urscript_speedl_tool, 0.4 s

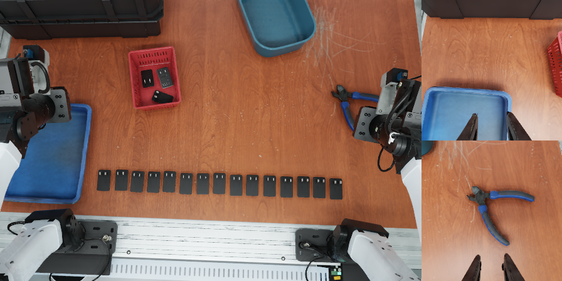R 359 739 251, 10 87 49, 98 0 -19, 26. L -317 723 290, -5 83 55, 100 2 6, 30. Camera 855, 2 96 26, 100 -2 0

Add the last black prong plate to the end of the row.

speedl(in_tool([0.010, 0.002, 0.003, 0.00, 0.03, 0.02]), a=5) # right
rq_move(185) # right
speedl(in_tool([0.008, -0.021, 0.007, 0.05, 0.02, -0.07]), a=5) # left
rq_move(173) # left
